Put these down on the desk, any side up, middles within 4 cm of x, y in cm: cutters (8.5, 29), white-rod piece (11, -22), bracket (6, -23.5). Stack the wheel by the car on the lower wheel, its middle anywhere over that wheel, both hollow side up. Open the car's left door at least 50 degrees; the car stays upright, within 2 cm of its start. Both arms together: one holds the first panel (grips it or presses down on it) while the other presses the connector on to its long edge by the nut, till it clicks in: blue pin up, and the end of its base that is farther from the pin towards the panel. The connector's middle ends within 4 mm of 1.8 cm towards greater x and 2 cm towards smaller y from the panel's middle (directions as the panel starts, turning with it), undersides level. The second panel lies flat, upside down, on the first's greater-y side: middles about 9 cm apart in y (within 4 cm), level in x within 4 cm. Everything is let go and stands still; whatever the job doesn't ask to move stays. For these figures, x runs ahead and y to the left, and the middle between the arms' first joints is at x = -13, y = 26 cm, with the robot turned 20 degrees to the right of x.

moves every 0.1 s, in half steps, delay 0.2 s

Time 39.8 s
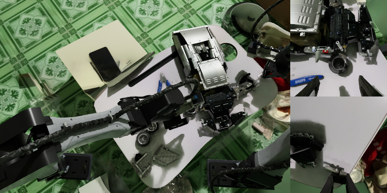C575 R606679317493599490559512580021 L531668284566573520528500404066

R502508502
R502504502
hold
hold
hold
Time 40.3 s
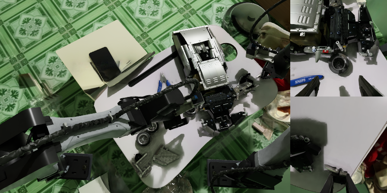C575 R606681317493599490559512580021 L531668284566573520528500404066

R502502498502496500515 L512522505
R502502498502498500515 L529544512
R502502498502498500513 L539550515
L550532518503500494500
R502482502 L556498519507500485500
R504470502 L552488518507500485500
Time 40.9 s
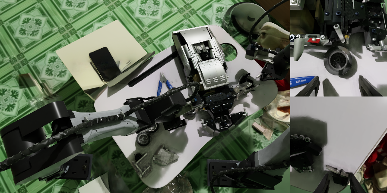C575 R606681317493599490557512581035 L532680284561578517529499404066

R504464502 L539490511505500490500
R504456504 L529488506503500492500
R502448506 L520488502501500494500
R501444508 L516490503
R500446506 L516490503
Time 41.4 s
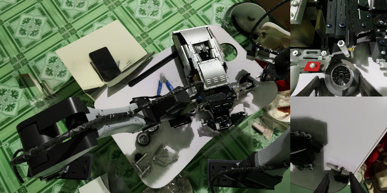C575 R606680316493599489557513581035 L536680286564575519529500404066

R500446504 L516488501
R500444506 L514490501
R500444506 L512490501
R500450506 L510490501
R498456504 L508490499
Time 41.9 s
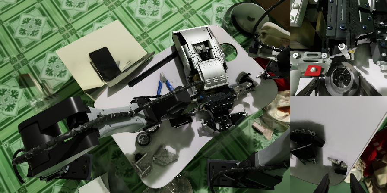C575 R606677317493599489557513581035 L537680287564574520529500404066

R498462504 L506492500
R500462504 L504494498
R500462506 L504494498502500498460
R500462506 L502496500502500498460
R500468506 L500496500500500500460
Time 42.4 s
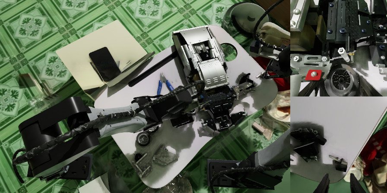C575 R606675316493599489557514581035 L538679287565573519529500404048

R498480504 L498498502500500500460
R498494500 L498498502500500500460
hold
R500504500
R500504500
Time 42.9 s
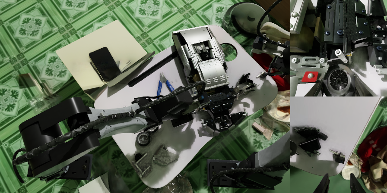C575 R607670317494599491557511581035 L538679286565573519529500404048

R500504502
R500504502
R500504502
R500504500
R500504500
R500504500
R500504500
R500504500
R500504500
R500504500
R500478500 L490498495
R498452500 L479496492
R488426495 L467490485
R475410488498498500500 L456486482500496500490
R462404477 L456484480
R440412473498490500500 L452474478502490498490
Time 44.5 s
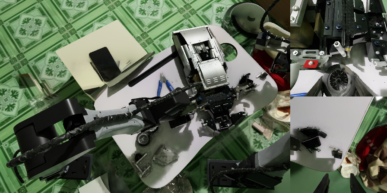C575 R607665319494600492557510581035 L535679285565574519529500404048

R423428468498484500500 L448466476500484498490
R413442463498480502500 L448458472500478498490
R408464459496480502500 L445460466498474500490
R410482459496482502500 L437470463498468502490
R408492461498482502500 L427482462497464506490
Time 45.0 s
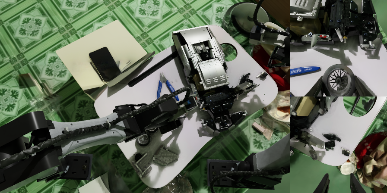C575 R593651316496600493547508588035 L526669280566571526536501407048

R435492471500490502500 L440498477495470508490
R436492477502490502500 L438504479497468508490
R432492482504488502500 L432510474497466508490
R418494477504486502500 L420510460497464508490
R432494482504488502500 L438508473497472506490
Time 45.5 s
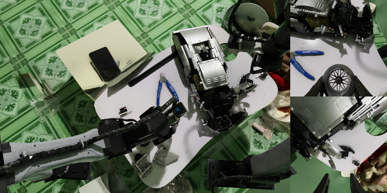C575 R579651311497600491537510592035 L517663273561571536551500414048

R434494481506490501506 L436510479499468506490
R432494482506490501506 L428520476499466506490
R420496477504486502500 L417524465499464508490
R434494481504488502500 L432522478501470508490
R438496481504490504500 L441526491500468506490
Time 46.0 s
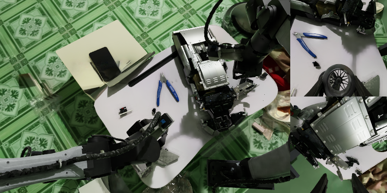C575 R563650308498600492525509597040 L507662264555572543562499422048

R434496477504490504500 L442536497501468508490
R420496475504486504500 L437544489501470508490
R434496479504488504500 L449534494502476506490
R436496479504490504500 L460532503504482506490
R434496477504490504500 L471532508504486504490
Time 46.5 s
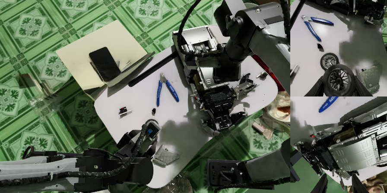C575 R551651305499600493514507599040 L501665260549573548571499430048

R420496475504486504500 L475538508504490506490
R436496479504490504500 L480532504504492504490
R438498483504490504500 L486530505504494504490
R433498486504490502500 L488526505504496502490
R416500483504486502500 L489530507504496504490
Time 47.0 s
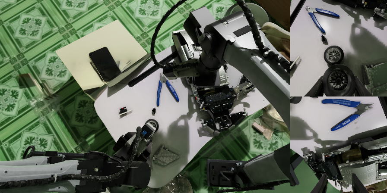C575 R537651300500600494503506600040 L498669260546573551575499434048

R431500488502490502500 L487526507504496504490
R437506489502490502500 L488522505504496504490
R435508489502490502500 L489520507504496504490
R419510487504486502500 L487522507504496506490
R433508488504488502500 L484522505504496506490
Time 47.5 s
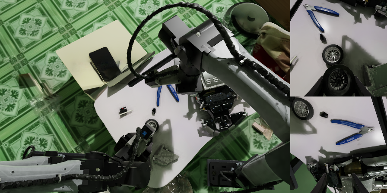C575 R523651296500600495492505600040 L498671260546572551575498434048

R435510489504488502500 L484520505504496506490
R433512490504488500500 L484516505504496506490
R417516489504486500500 L484516505504496506490
R435514487502488500500 L484516505504496506490
R437518487502488502500 L484516505504496506490
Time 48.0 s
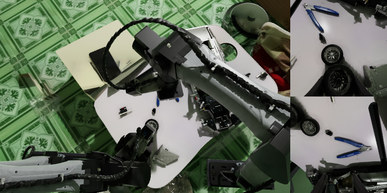C575 R509653293500600497480503598040 L498672260546572551575498434048

R435516487504488502500 L484514505504498506490
R419520487504484502500 L490508505
R435518487504488502500 L496502502
R437522485504490500500
R437524487504492500500
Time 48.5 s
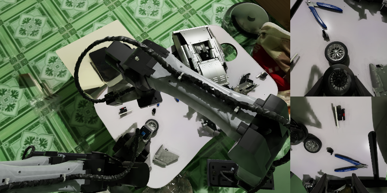C575 R494657289500600498469502595040 L496674261544573553576502435048

R427526488504492500500
R441526485502494500500
R455528486
R467526493
R468526499
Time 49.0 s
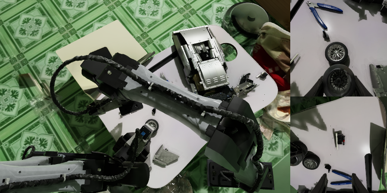C575 R484661286501600499463501593040 L496674261544572553576502435048

R470526498
R472524496
R474520496
R478516498
R484516501
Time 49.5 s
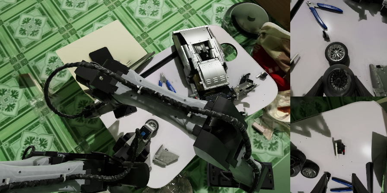C575 R480666285501600499464502593040 L496674261544572553576502435048

R488518501
R488522503
R492524501
R496524498
R498520496
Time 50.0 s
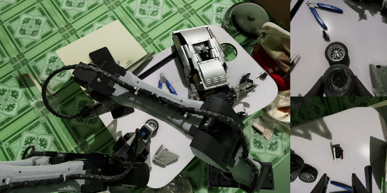C575 R478667285500600500464500593040 L496674261544572553576502435048

R500520496
R502518496
R502518496
R502516496
R500510496
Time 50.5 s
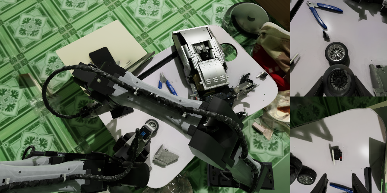C575 R477668285499600500464500593040 L496674261544572553576502435048

R500504498
hold
hold
hold
hold
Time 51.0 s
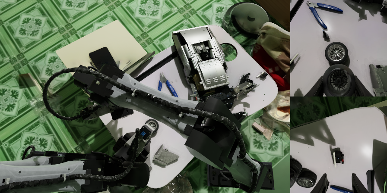C575 R477670285501600500464501593040 L496674261544572553576502435048

hold
R500520500500496500500 L500500500498500500517
R500544498500494500500 L500500500498500500517
R500556498 L500500500498500500515
R494554500
R488542505502494504500 L493478489
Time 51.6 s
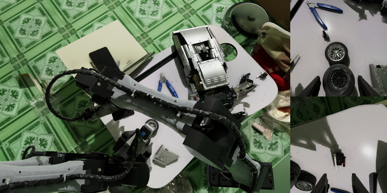C575 R479675284502600499464502593040 L496674261544572553576502435064

R488534505502494504500 L484458477
R490520503502494504500 L489440461
R492512501 L496436456
R494506500 L497446462502492500500
R496504500 L489466483504490502500
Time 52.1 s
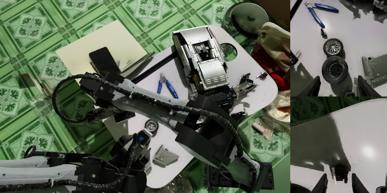C575 R478681284501600500464501593040 L496667254547573550573499432064

R498504500 L489474489506490501500
R500504498 L493478491506490501500
R500504498 L503474486504492498500
L507476487504492498500
L503478492504492498500
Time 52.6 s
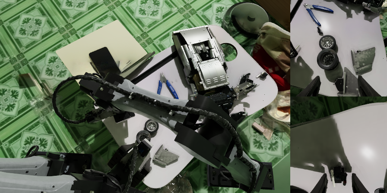C575 R477681284500600500462500593040 L495664248545574550574501433064

L503480492506494498500
L503480492506494498500
L505480492506494498500
L506480498506494498500
L504482502504494498500
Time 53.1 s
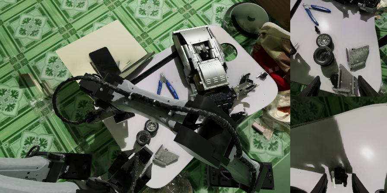C575 R477681284500600500462500592040 L496662245544574551575501433064

L502484506504494498500
R500500500498502500460 L502486506506496498500
R500500500498502500460 L502486506506496498500
R500500500500502500479 L504486506506496498500
R500500502500502500479 L504488506
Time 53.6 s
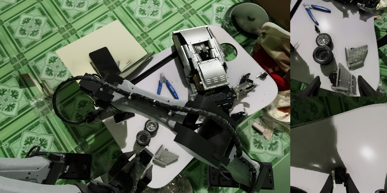C575 R477681284500600500462500592022 L496662244543574551575501434064

R500500500500502500479 L502492504
L500496502
hold
hold
hold
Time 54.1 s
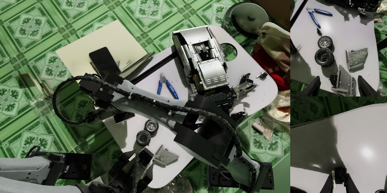C575 R477681284500600500462500592022 L497660245543572554576502436064

hold
hold
R502474502
R506446501
R521424508500508500490
R534406517500516502490
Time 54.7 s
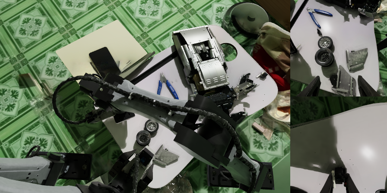C575 R478680284502600499462501592022 L497660245543572554577502436064

R546394522502522504490
R559392531502526506490
R567400535505528508490
R577416534504528506490
R562442519502520504490
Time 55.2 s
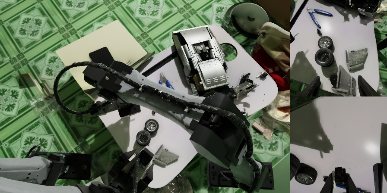C575 R486668288502600499474502597022 L497660245543572554577502436064

R562452519500520502490
R566454521502522504490
R578450526502524504490
R562450521502520506490
R560448525504520506490 L503504516496498500500
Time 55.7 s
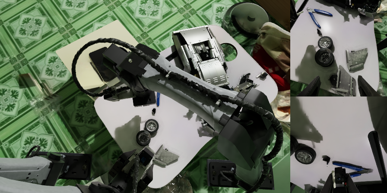C575 R498663293503600498487503599022 L497660245543572554577502436064

R564454523504522506490 L507506532492494503500
R578454522502524504490 L510508543488490505500
R562456519502520504490 L509508533488494505500
R562458521504520504490 L515508537484494505500
R566462521504520504490 L520512549483494507500
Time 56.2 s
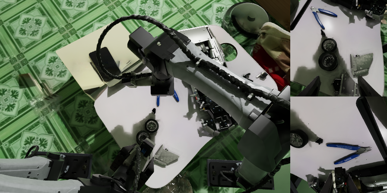C575 R511658299502600498504502600022 L497661250539574554580502440064

R578462522502522504490 L524514566479488508500
R566462519504518504490 L520512545482494505500
R566464519504518504490 L521512540480496506500
R568470516504518504490 L522512544480496506500
R580472519504522504490 L523514562478492506500
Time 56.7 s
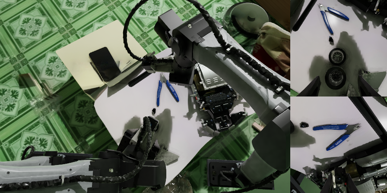C575 R525655305501600498520502598021 L500662262530581550586500449064

R565472515504516504490 L516512547482494505500
R564472517504516504490 L516514543480496506468
R566476517504514504490 L518514547479494508468
R578478522504518504490 L517516563477490510484
R563476515504514504490 L510514547481494508500
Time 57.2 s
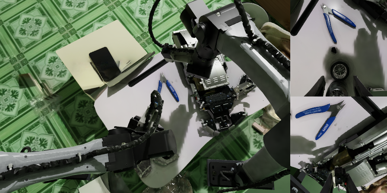C575 R538654310501600497535502594021 L504664274523587544590498457032

R561476515506514503490 L505516542481494508500
R562476517506514503490 L506518544479494510500
R574476522506516501490 L513518559477490510500
R562476519506514501490 L506516548481492508500
R560476521506512501490 L501516540481494510500
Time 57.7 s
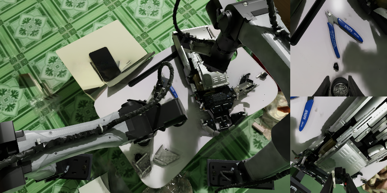C575 R551654314501600497548502588021 L507666286516591538594498466032

R562476527506514501490 L501516536479494510500
R575478534506518501490 L506518548477490510500
R560484527504514502490 L497516536481492508500
R560492523502512502490 L492516521483494507500
R560494525502512502490 L491514507485498507500
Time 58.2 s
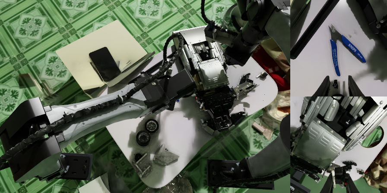C575 R566652319500600498561501579021 L511667298509595531597499474032

R573494534502518502490 L495514512485498507500
R558492527504514502490 L495512510486498505500
R556498527502514500490 L490512505490500505500
R556506527502516500490 L488510497492500503500
R567512539504520500490 L490510495492502503500
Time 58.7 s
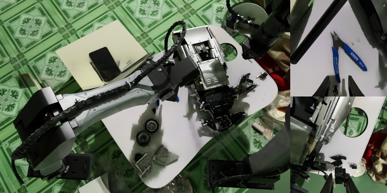C575 R580654324500600498572502569021 L511668303506596526598500478032

R556508527504516500490 L492510495492502503500
R544524524506510500490 L492510495492502503500
R532540525508506499490 L494508497
R530562528508504499490 L496506498
R524554520 L498504500
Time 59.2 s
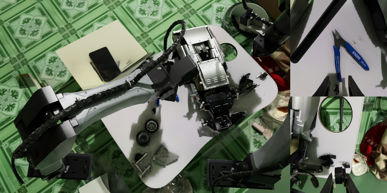C575 R590659329500600497579502562021 L510669302505597523597501477032

R519554516
R511544517508498499490
R507544515508498499490
R507540513506496500490
R507534513506496500490
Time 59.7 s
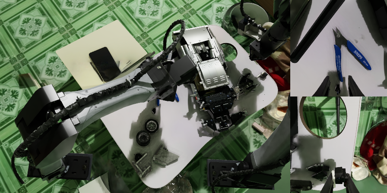C575 R593671330499600497580502560021 L510670302504598522597501477032

R507526511506496500490
R507522509506496500490
R507518507
R504512506
R504512506
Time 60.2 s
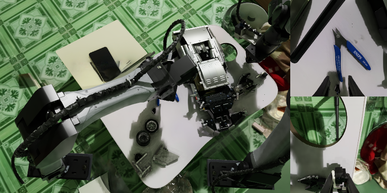C575 R593677331500600498580502560021 L510669302504597522597501477032

R504514504
R504518504
R504516502
R504510504
R504502504
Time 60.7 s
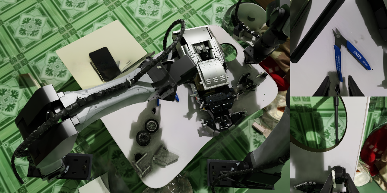C575 R593681331500600498580501560021 L510669302504597522597501477032

R504500504
R504500504
R504500504
R504500502
R504500502
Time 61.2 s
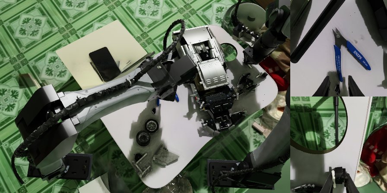C575 R593681331500600499580501561021 L510669302504597522597501477032

hold
hold
hold
hold
hold
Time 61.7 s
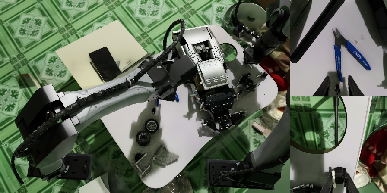C575 R593681332499600499579501562021 L510669302504597522597501477032

R502500500500502500516 L501522510
R502500500500502500516 L502542520502502500500
R502500500500502500514 L502554524
R498496500 L502556522
R496480500 L501546512
R496466500 L503536508
R498460500 L502526502
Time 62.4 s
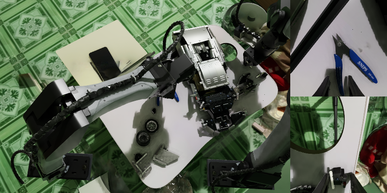C575 R594682332499600500579501561036 L510676305504597522597501478032

R498454502 L498518500
R496452502 L496514496
R496452502 L494514497
R498450504 L492514495
R498448504 L492514495
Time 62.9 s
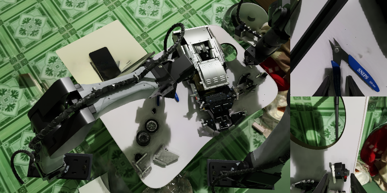C575 R594679331499600497579502561036 L512679307505597523597500477032

R498446504 L494510495
R498446504 L498504498
R499450506506500498500
R497456506506500498500
R498460504
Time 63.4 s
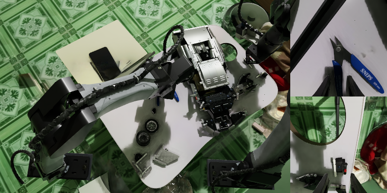C575 R594676331499600497579503561036 L511680306505597523597501476032

R499462506506500498500
R500462506506500500500 L498500498498500500468
R499462508506500500500 L500500498498500500468
R500466506506500500500 L500500498498500500488
R498480504 L500500498498500500488
